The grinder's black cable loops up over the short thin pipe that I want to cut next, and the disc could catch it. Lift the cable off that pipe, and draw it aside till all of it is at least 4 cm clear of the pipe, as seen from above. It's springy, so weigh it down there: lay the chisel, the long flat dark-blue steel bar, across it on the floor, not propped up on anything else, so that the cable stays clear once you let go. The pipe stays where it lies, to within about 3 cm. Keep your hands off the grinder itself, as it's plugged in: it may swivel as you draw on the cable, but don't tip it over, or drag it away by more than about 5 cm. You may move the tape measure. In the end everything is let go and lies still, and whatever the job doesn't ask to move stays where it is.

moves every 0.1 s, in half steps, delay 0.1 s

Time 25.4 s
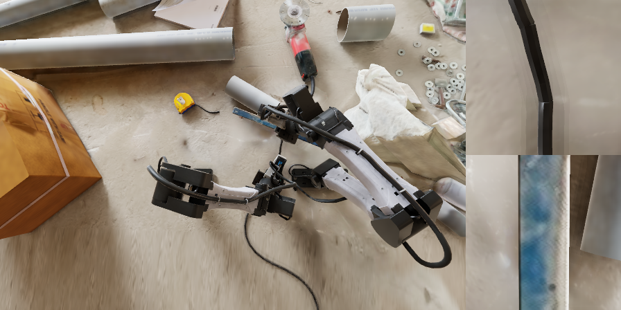C581 R520684295462591518537497593024 L519709262528577558590501456007

R493582463492482499490
R495584463490484499490
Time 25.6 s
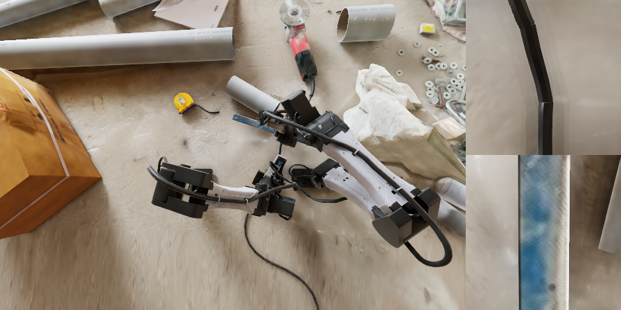C581 R519688294462591517534496594024 L519709262528577558590501456007

R499582462486486497490
R499576464486488497490
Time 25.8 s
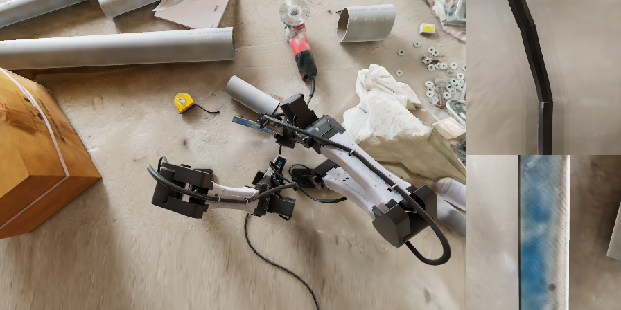C581 R519693294461591518532495595024 L519709262528577558590501456007

R499568464486490497490
R501558462486490499490
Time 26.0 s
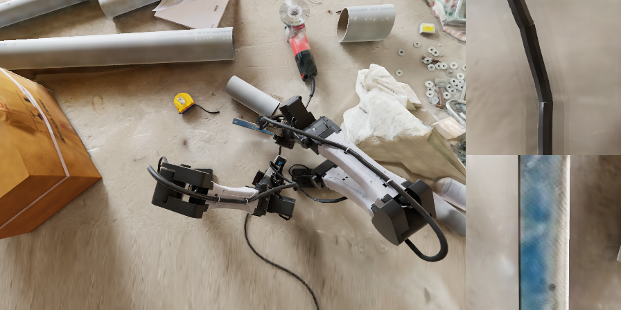C581 R519697294461591517531495595024 L519709261528577557590500456007

R503554462484492497490
R503554462484492497490 L500496502
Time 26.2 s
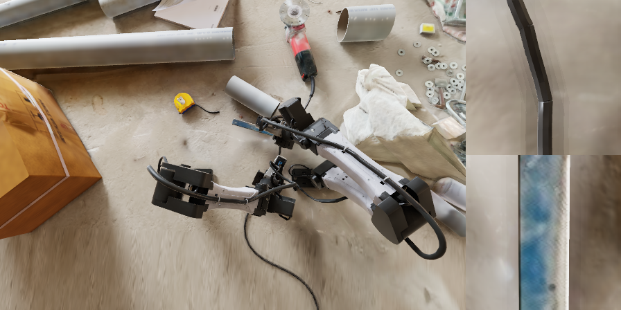C581 R519699294461590518530494595024 L519709261528578556590500455007

R503554462484492497490 L500496504
R505554460484492497490 L502496502
